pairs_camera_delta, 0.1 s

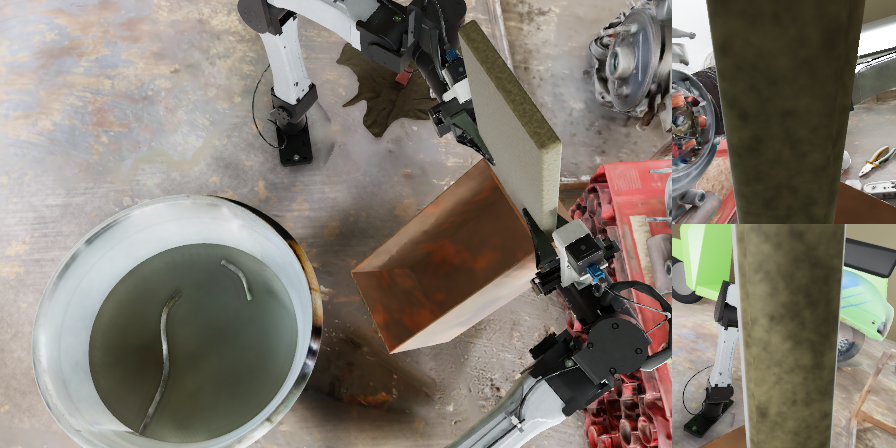R 244 -15 767, -47 -85 25, 85 -51 -12, 19. L 208 -91 810, 39 82 -41, -87 48 13, 19. Camera 1199, 0 -38 -92

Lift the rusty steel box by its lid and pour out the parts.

R: position x=+27 y=+6 z=+28 rotation rx=-3.4 ry=-5.9 rz=+7.2 grip=-19 | L: position x=+28 y=+0 z=+22 rotation rx=-3.2 ry=-5.4 rz=+7.3 grip=-19
